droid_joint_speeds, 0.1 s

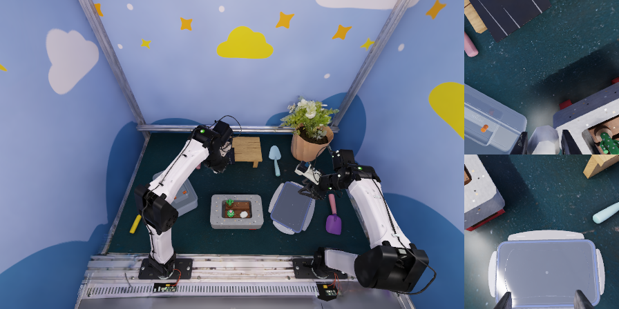R joints -6 72 68 -69 -32 -60, 259 -243 204, 30 48 -82, 85 -52 0, 47. L joints -31 107 115 -84 -3 1, 336 107 225, 23 -8 -97, -50 -86 -4, 25. Camera -121 65 880, 63 -2 -78, -1 -100 2

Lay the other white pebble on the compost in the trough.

[0.00, 0.00, 0.00, 0.00, 0.00, 0.00, 0.49, -0.24, -0.03, -0.14, 0.15, 0.06, 0.18, 0.78]
